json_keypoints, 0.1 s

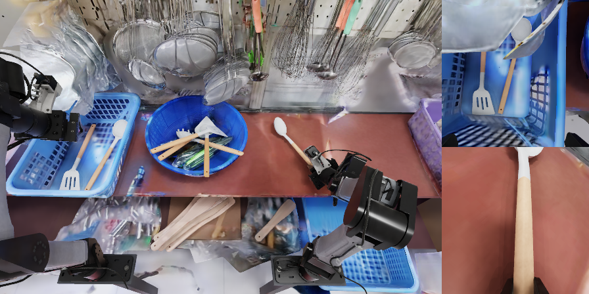R 345 -383 22, 76 20 -62, 50 -80 35, 17. L 276 359 306, 48 2 -87, 0 -100 -3, 92. Camera -119 -38 825, 56 -1 -83, 1 -100 2
{"right": {"points": [254.3, -407.1, 96.6, 335.8, -368.5, 15.3, 354.1, -398.0, 28.1]}, "left": {"points": [217.6, 356.2, 411.0, 275.9, 303.2, 304.6, 275.4, 415.1, 307.5]}}

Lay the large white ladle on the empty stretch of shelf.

{"right": {"points": [254.3, -407.1, 96.5, 339.9, -375.3, 18.1, 349.8, -391.3, 25.0]}, "left": {"points": [217.5, 356.2, 411.1, 275.8, 303.1, 304.7, 275.4, 415.1, 307.6]}}
